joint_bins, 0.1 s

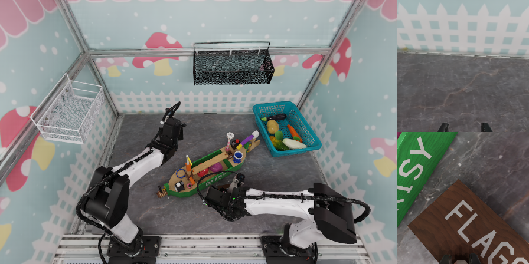R joints 70 88 51 -42 31 96, 180 -74 73, 53 -4 -84, -42 -88 -22, 14. L joints -25 94 63 4 -28 -11, 465 175 210, 90 10 -42, 9 -100 -4, 24. Camera -118 47 886, 63 0 -78, 0 -100 0

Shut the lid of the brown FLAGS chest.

131 136 132 123 134 132 0 128 128 128 128 128 128 65
